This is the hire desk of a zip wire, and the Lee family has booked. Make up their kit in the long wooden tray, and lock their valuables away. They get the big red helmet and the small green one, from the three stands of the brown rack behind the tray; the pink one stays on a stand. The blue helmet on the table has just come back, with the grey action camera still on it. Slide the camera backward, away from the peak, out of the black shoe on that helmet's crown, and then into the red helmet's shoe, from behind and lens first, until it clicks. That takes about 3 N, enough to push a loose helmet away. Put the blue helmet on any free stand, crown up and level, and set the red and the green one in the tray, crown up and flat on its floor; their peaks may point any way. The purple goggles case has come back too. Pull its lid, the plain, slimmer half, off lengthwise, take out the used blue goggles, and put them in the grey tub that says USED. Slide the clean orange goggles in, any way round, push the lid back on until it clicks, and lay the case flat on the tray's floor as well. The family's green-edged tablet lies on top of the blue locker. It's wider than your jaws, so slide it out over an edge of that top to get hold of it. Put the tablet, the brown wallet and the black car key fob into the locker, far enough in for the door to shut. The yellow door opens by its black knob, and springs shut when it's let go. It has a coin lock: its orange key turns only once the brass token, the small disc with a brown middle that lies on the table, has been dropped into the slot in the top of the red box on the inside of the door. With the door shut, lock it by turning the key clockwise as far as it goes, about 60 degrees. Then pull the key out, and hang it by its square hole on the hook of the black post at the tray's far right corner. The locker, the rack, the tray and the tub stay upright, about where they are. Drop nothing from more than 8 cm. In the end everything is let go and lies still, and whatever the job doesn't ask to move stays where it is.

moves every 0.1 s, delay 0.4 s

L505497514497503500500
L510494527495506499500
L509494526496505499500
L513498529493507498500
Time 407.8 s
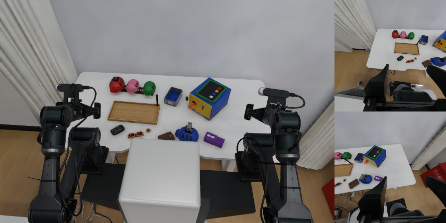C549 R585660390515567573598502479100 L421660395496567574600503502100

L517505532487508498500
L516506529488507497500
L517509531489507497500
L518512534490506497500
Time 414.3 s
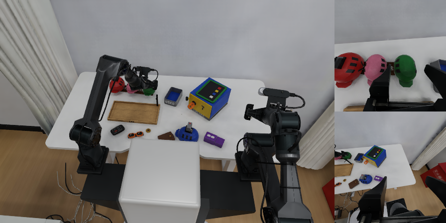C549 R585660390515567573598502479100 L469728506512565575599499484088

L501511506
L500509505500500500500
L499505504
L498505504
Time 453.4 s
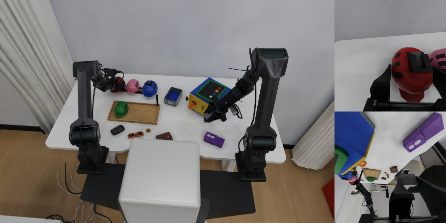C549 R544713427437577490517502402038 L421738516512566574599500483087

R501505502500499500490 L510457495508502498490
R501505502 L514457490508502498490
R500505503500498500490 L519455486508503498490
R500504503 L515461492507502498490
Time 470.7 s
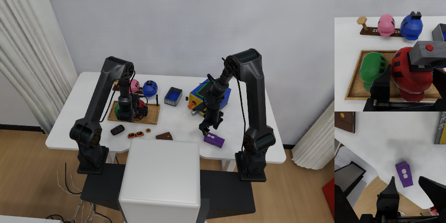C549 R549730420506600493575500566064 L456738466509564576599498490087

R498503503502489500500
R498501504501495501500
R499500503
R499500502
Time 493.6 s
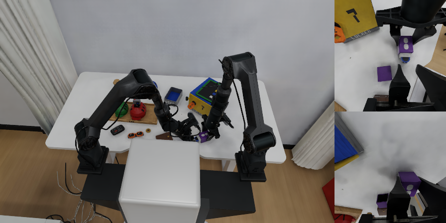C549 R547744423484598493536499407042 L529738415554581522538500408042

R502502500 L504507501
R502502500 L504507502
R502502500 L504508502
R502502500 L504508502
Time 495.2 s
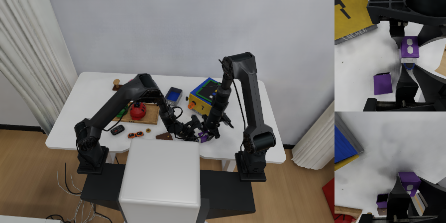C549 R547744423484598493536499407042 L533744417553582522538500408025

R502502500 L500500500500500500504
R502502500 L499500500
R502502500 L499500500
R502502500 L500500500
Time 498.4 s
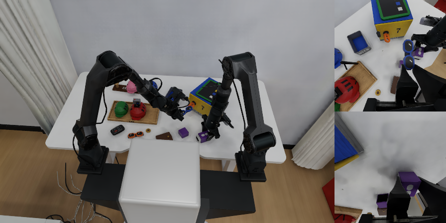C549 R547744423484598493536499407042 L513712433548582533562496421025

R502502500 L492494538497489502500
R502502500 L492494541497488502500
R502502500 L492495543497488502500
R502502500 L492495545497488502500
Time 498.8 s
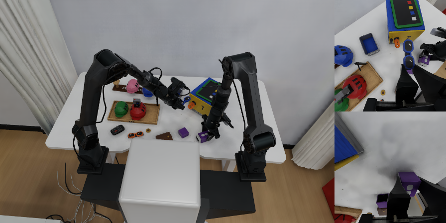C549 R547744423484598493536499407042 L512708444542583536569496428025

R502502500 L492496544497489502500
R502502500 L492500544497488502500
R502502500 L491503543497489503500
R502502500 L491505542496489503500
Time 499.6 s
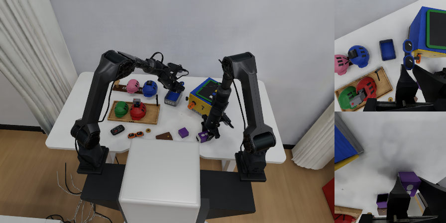C549 R547744423484598493536499407042 L508708472529588539585496447025

R502502500 L495515512496495503500
R502502500 L496513511497496502500
R502502500 L497512510498496502500
R502502500 L497511508498496502500
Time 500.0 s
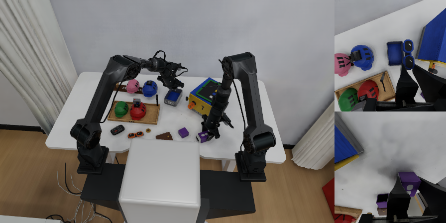C549 R547744423484598493536499407042 L506717482520591536590497456025

R502502500 L497508507498496502500
R502502500 L497505507498497502500
R502502500 L497503507
R502502500 L497503506
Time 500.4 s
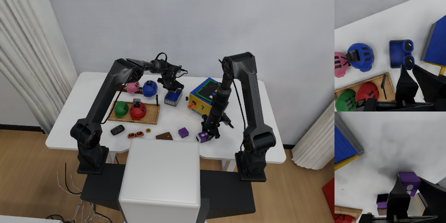C549 R547744423484598493536499407042 L505723485517593533591498459025

R502502500 L497503506499498501500
R502502500 L497503506
R502502500 L498500505
R502502500 L498497504
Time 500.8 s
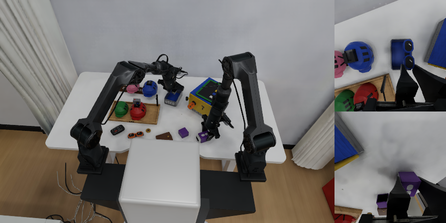C549 R547744423484598493536499407042 L505727486514594531592499461025

R502502500 L499495503
R502502500 L499495503
R502502500 L499495503
R502502500 L499495503
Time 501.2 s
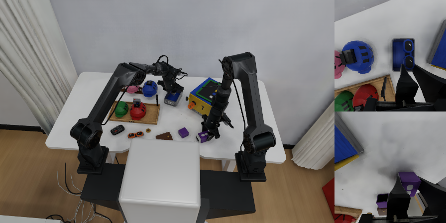C549 R547744423484598493536499407042 L504729487513594530592500461025

R502502500 L499495503
R502502500 L499496502
R502502500 L499497501
R502502500 L500498501
R502502500 L500497501
R502502500 L500498501
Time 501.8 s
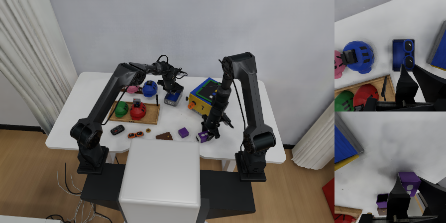C549 R547744423484598493536499407042 L504728487513594530592500462025

R502502500 L500498501
R502502500 L500498501
R502502500 L500498501
R502502500
R502502500
R502502500
R502502500
R502502500
R502502500
R502502500
R502502500 L501509500498499501500
R502502500 L500516500497499502500
R502502500 L500522499496499502500
R502502500 L498527496494499503500
R502502500 L497526496494499503500
R502502500 L498522496495499502500
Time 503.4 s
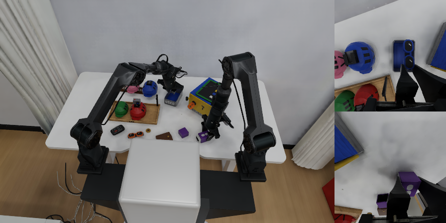C549 R547744423484598493536499407042 L504728488513594531593500463025

R502502500 L499519495496499501500
R502502500 L500518495497499501500
R502502500 L501519495497499500500
R502502500 L501519495497500500500
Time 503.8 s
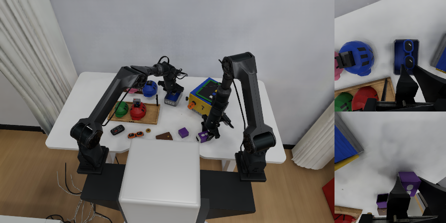C549 R547744423484598493536499407042 L504733489510596528593501463025

R502502500 L500516495
R502502500 L501513494
R502502500 L501510495
R502502500 L501509495498499500514
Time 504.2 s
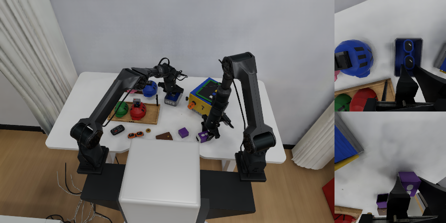C549 R547744423484598493536499407042 L504735489509596527593501464025

R502502500 L501509495498499500513
R502502500 L500510495498500500509
R502502500 L499509495
R502502500 L500506497
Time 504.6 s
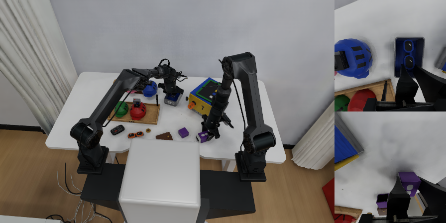C549 R547744423484598493536499407042 L504737489509596526593501464025

R502502500 L500504498
R502502500 L500502499
R502502500 L500501500
R502502500
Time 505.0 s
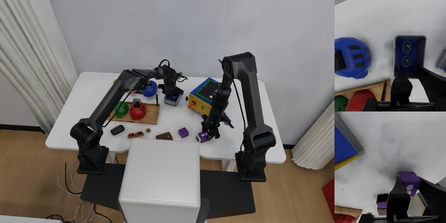C549 R547744423484598493536499407042 L504738488509596525593501464038

R502502500
R502502500
R502502500
R502502500
R502502500
R502502500
R502502500
R502502500
R502502500
R502502500
R502502500 L500479500501500499500
R502502500 L500460500502500498500
R502502500 L497446496507506499500
R502502500 L494439495512512501500
R502502500 L490445491515517503500
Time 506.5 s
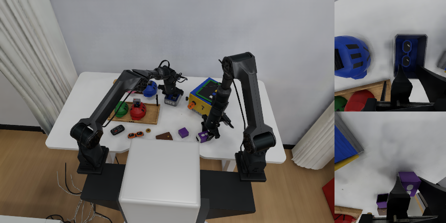C549 R547744423484598493536499407042 L504739488509596525593501464038

R502502500 L489452488516520505500
R502502500 L485463481514522506505
R502502500 L482471477513523507505
R502502500 L478482473511523507500
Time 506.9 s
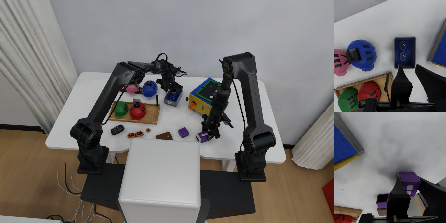C549 R547744423484598493536499407042 L502725486511595530591502459038

R502502500 L476488471509523508500
R502502500 L484492479507517505500
R502502500 L482495479506516505500
R502502500 L479497477505517504500
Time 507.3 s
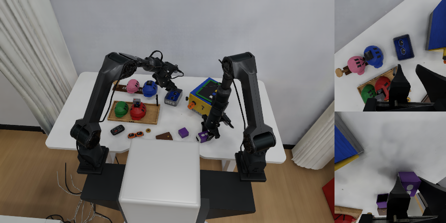C549 R547744423484598493536499407042 L496714479513591539579514440042

R502502500 L480498478505516504500
R502502500 L478500476504516504500
R502502500 L476502474504515504500
R502502500 L475503472503516504500
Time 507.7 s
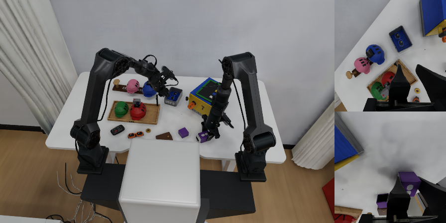C549 R547744423484598493536499407042 L489714470516590541564522426042

R502502500 L474505471503516501500
R502502500 L474505470503515497500
R502502500 L482502478503511496500
R502502500 L483503478503511498500
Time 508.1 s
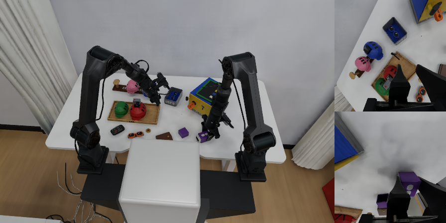C549 R547744423484598493536499407042 L482715462519590540551526418042

R502502500 L480504476502511499500
R502502500 L476507471501513500500
R502502500 L474510469499510499500
R502502500 L475511468498510498500
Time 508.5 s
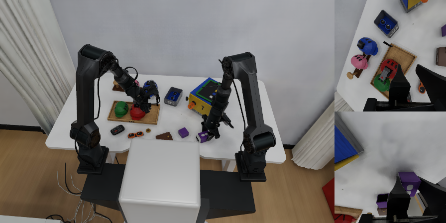C549 R547744423484598493536499407042 L472718451526589538538527411042

R502502500 L476512468498509498500
R502502500 L478515469496507497500
R502502500 L479519469495506496500
R502502500 L480522470493504495500
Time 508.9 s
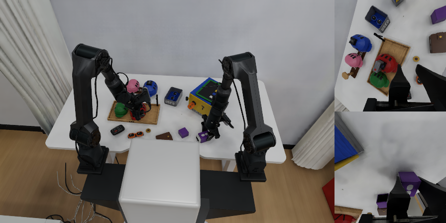C549 R547744423484598493536499407042 L464721442531589534529525408042

R502502500 L487517476494504496500
R502502500 L492516481494503496500
R502502500 L495517484494502495500
R502502500 L495517486494501495500
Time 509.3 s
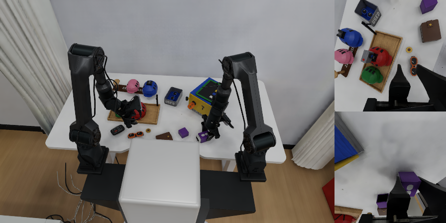C549 R547744423484598493536499407042 L456726433536589529525521405042

R502502500 L496515487495501496500
R502502500 L497512489496501497500
R502502500 L499510491497501497500
R502502500 L499509492497501497500
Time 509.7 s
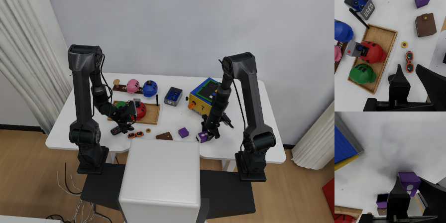C549 R547744423484598493536499407042 L453731429541588524525514404042

R502502500 L499508492497501497500
R502502500 L499508493497501498500
R502502500 L499507495498501498500
R502502500 L500505497
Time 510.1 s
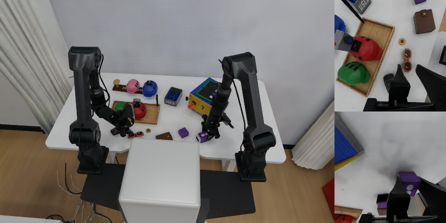C549 R547744423484598493536499407042 L451735426543588520527509404042

R502502500 L501502498
R502502500 L502501498
R502502500 L502500498
R502502500 L502501498
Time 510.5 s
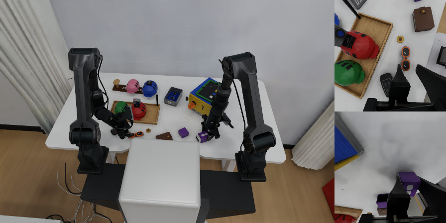C549 R547744423484598493536499407042 L451738424545587518528506404042

R502502500 L502501498
R502502500
R502502500
R502502500
R502502500
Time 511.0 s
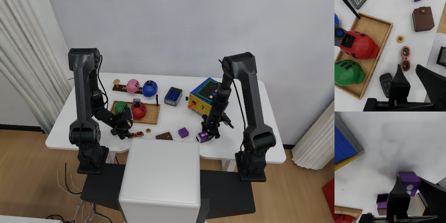C549 R547744423484598493536499407042 L451738424546587518528505404042

R502502500
R502502500
R502502500
R502502500 L499506500499500500500
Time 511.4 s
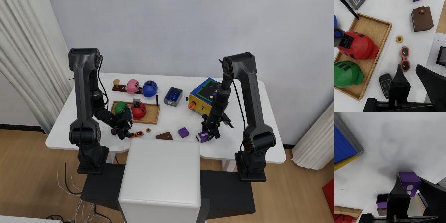C549 R547744423484598493536499407042 L451738424546587518527505404042

R502502500 L499511500498501500500
R502502500 L499513500497501500500
R502502500 L499511501
R502502500 L499507500
R502502500 L498506499498499501500
R502502500 L498507499
R502502500 L498509499497499501500
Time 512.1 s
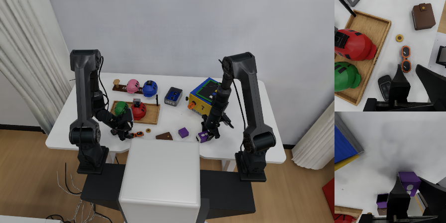C549 R547744423484598493536499407042 L451741424547587515526503403042

R502502500 L498510499497499501500
R502502500 L498507499
R502502500 L498504498
R502502500 L498502498
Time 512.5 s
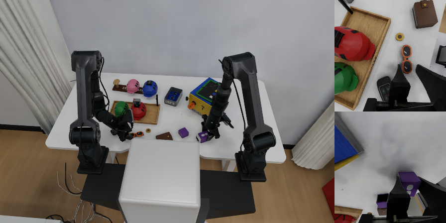C549 R547744423484598493536499407042 L451743424547587514525502403042

R502502500 L498502498499499501494
R502502500 L498501498499499501494
R502502500 L498501498499499501488
R502502500 L498501499499499501488
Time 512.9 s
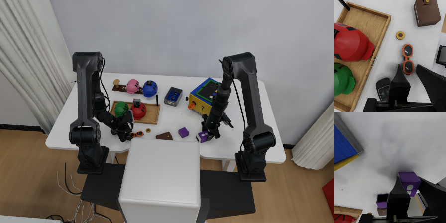C549 R547744423484598493536499407042 L451745424547587513525501403042

R502502500 L498501499499500501488
R502502500 L498501499499500501488
R502502500 L499500499499500500488
R502502500 L499501499499499501488
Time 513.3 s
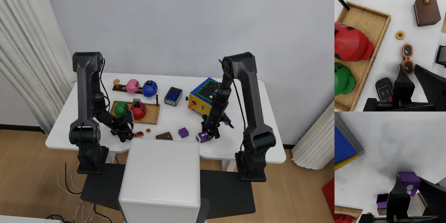C549 R547744423484598493536499407042 L451745424547587513525501403030

R502502500 L499501499499499501494
R502502500 L499500500499500500494
R502502500 L499500500499500500494
R502502500 L499500500500500500504
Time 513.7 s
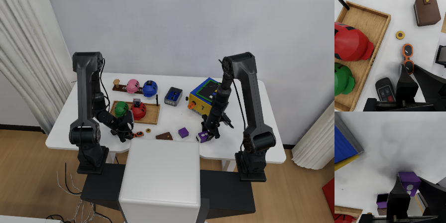C549 R547744423484598493536499407042 L451745424547587513525501403025

R502502500
R502502500
R502502500
R502502500
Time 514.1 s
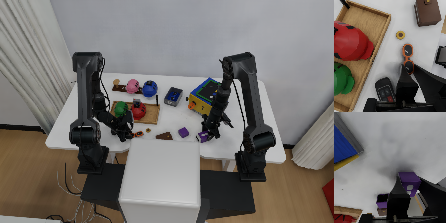C549 R547744423484598493536499407042 L451745424547587513526500404025

R502502500
R502502500
R502502500
R502502500
R502502500
R502502500
R502502500
R502502500 L501492500501500500500
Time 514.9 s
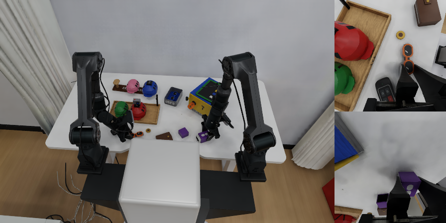C549 R547744423484598493536499407042 L451745424547587513526500403025

R502502500 L501485500503500500500
R502502500 L516472497505501502500
R502502500 L533462494507503503500
R502502500 L544468492506505502500
R502502500 L545478491504504501500
R502502500 L542486491502503500500
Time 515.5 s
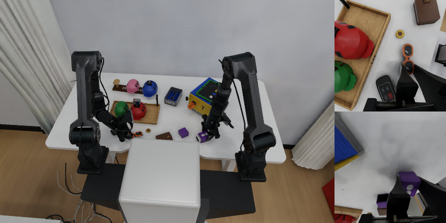C549 R547744423484598493536499407042 L450743423545588513525501403025

R502502500 L543490491502502500500
R502502500 L544492492502501499500
R502502500 L545492494502501498500
R502502500 L547492497502499496500
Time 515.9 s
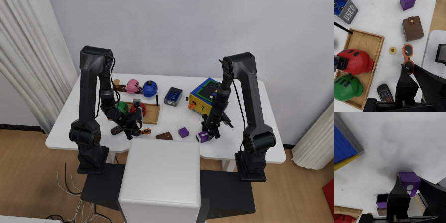C549 R547744423484598493536499407042 L463735421542590515517508402025

R502502500 L549493497502498495500
R502502500 L549494496502497495500
R502502500 L549496495501495495500
R502502500 L549498494499494495500
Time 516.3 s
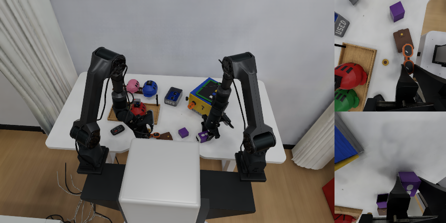C549 R547744423484598493536499407042 L474734416540591513512509401025

R502502500 L547500493498493495500
R502502500 L546503493497492495500
R502502500 L546505493497490494500
R502502500 L543506493497490495500
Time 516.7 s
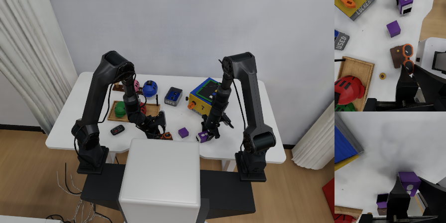C549 R547744423484598493536499407042 L489733414542589515514510401025

R502502500 L533504496498492495500
R502502500 L527506498497492496500
R502502500 L523508499497492497500
R502502500 L522509499497492497500
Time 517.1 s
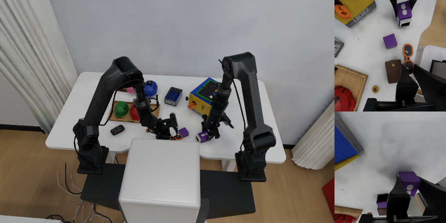C549 R547744423484598493536499407042 L500735412543589516520508402025

R502502500 L520508499498493497500
R502502500 L518505500499494496500
R502502500 L516504500499495496500
R502502500 L516503500499496496500
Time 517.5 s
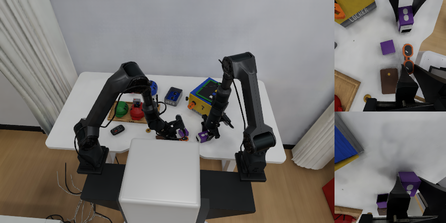C549 R547744423484598493536499407042 L509738411543589517529504404025

R502502500 L516502500499496496500
R502502500 L516502500499496497500
R502502500 L515501499499496497500
R502502500 L512500499499497497500
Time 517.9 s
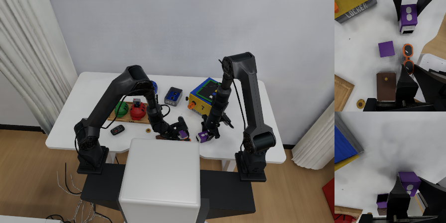C549 R547744423484598493536499407042 L512741411542589518534503406025

R502502500 L510498500500498497500
R502502500 L509498500500499497500
R502502500 L509497500500499497500
R502502500 L509497500501499497500
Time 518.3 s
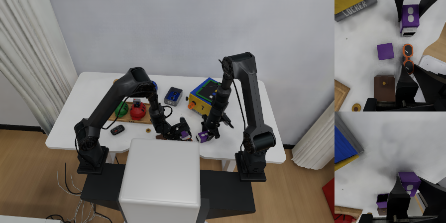C549 R547744423484598493536499407042 L514743411542589518536502407025

R502502500 L508497500501500497500
R502502500 L507497500501500497500
R503502500 L506497501
R502502500 L505498500
